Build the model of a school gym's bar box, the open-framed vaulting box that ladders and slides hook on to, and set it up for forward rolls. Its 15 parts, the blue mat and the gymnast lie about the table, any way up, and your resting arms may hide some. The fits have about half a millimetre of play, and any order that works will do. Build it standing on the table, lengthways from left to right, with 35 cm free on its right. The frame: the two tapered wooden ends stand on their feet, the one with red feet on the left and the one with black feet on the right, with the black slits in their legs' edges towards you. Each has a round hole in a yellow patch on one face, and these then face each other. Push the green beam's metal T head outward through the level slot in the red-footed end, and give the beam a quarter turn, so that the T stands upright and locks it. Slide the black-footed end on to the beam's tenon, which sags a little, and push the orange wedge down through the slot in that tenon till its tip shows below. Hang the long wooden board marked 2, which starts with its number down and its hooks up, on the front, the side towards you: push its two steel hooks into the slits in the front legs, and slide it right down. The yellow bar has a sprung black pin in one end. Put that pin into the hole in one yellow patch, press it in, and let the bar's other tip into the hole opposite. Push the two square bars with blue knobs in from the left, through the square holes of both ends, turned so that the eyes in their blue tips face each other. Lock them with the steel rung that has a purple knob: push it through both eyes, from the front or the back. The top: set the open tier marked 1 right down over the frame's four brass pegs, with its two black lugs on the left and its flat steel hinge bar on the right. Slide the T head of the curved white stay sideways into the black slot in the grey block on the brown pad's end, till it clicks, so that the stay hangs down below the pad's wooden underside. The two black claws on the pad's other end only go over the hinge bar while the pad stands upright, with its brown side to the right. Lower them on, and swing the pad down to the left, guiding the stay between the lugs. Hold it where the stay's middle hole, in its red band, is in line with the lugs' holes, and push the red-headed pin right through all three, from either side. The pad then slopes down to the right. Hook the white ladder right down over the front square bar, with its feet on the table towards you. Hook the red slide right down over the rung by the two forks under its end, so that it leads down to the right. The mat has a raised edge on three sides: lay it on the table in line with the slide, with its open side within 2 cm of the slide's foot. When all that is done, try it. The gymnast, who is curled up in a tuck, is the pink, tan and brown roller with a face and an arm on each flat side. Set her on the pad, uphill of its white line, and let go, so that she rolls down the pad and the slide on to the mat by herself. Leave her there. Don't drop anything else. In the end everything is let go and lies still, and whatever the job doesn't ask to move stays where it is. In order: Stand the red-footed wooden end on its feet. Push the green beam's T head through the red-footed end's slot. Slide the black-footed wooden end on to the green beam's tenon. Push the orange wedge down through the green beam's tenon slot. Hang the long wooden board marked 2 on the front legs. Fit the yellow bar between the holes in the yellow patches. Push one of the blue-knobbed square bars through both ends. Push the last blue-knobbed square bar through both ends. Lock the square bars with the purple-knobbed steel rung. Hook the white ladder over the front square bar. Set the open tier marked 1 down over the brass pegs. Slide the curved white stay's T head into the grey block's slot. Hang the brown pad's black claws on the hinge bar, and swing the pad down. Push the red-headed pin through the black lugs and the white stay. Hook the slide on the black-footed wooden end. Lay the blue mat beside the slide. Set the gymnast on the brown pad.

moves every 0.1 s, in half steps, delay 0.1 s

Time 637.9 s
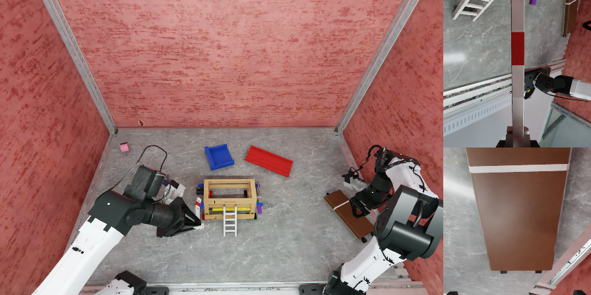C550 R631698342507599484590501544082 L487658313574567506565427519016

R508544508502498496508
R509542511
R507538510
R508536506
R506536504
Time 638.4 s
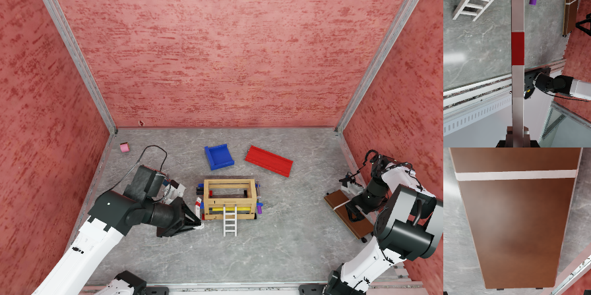C550 R631704342509599486590498544093 L487658313574567506565427519016

R504538502
R502532502
R502532502
R502534500
R502538498496498502500
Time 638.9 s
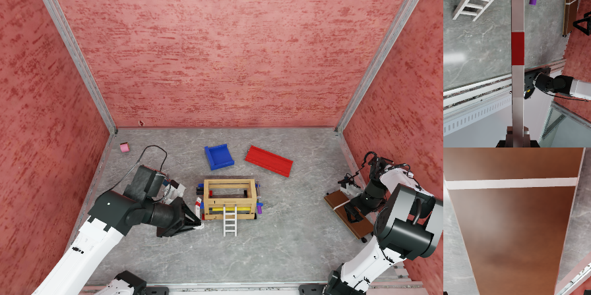C550 R632707342510599487590497544093 L487658313574567506565427519016

R502534498494498504500
R502528498494498502500
R504522500
R502520500
R502518500
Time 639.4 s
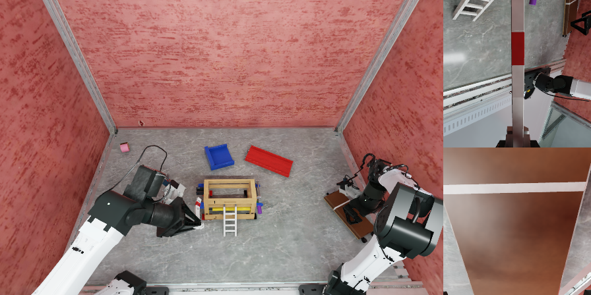C550 R632709342510599487589497545093 L487658313574567506565427519016

R500518498
R500518498
R500518498
R500518498
R500518498
R500516498
R500510500
hold
